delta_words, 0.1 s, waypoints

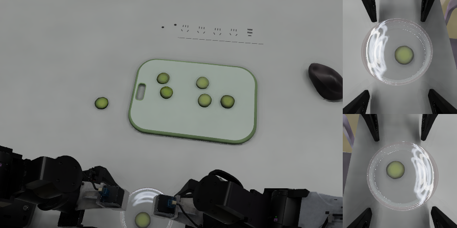R 5 700 120, -66 74 9, 14 0 99, 84. L -126 702 138, 65 75 -9, -14 0 -99, 83. Camera 723, -1 89 45, 100 1 0

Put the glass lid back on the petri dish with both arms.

R right 32 up 44 near 7 tipright 1 open 5 L left 31 up 46 away 1 tipnear 1 tipleft 4 open 7
